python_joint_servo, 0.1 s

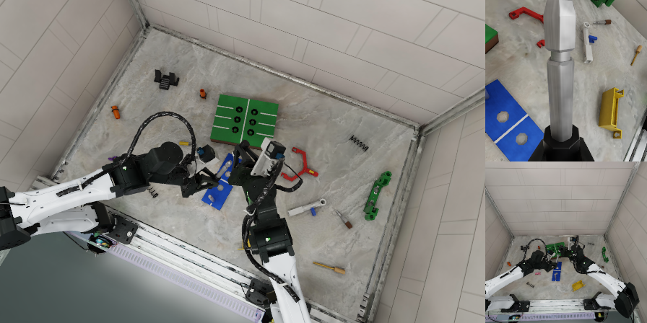R joints 38 71 56 0 -2 40, 330 -40 306, 73 62 -28, -35 70 62, 21. L joints -40 75 53 -18 20 -11, 244 11 202, 31 -73 -61, -72 -60 35, 22. Camera 128 -128 1012, 24 10 -97, 40 -92 0
right.servo_j([0.664, 1.239, 0.970, -0.005, -0.042, 0.700])
right.gripper.move(0.021)
left.servo_j([-0.705, 1.304, 0.927, -0.318, 0.351, -0.184])
left.gripper.move(0.022)

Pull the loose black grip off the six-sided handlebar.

right.servo_j([0.665, 1.240, 0.983, -0.044, -0.047, 0.697])
right.gripper.move(0.000)
left.servo_j([-0.703, 1.303, 0.920, -0.285, 0.342, -0.185])
left.gripper.move(0.000)
